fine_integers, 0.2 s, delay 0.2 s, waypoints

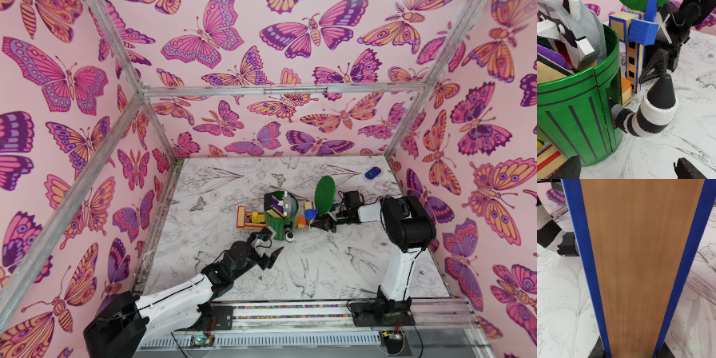R 330 -107 56, 0 98 -18, 100 0 -2, 31. L 211 56 135, 61 -72 -33, -76 -65 0, 70. Camera -105 73 888, 62 0 -78, -2 -100 -1
33048,-10683,5573,-13489,-13301,-11030,3104,21098,5602,13509,20264,-9359,14397,7029

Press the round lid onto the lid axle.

33048,-10121,5685,-13383,-13409,-11095,0,21096,5599,13482,20298,-9398,14451,7052
